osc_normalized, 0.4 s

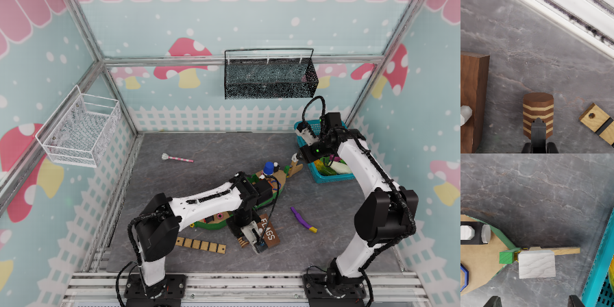R 430 -244 199, 44 25 -86, 50 -87 0, 44. L 141 -1 112, -23 -9 -97, -49 87 4, 9. Camera -118 47 886, 63 0 -78, 0 -100 0

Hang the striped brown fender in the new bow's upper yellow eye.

[0.000, 0.000, 0.000, 0.000, -0.004, -0.001, 0.04, -0.167, 0.248, 0.122, 0.121, -0.148, 0.424, 1.00]
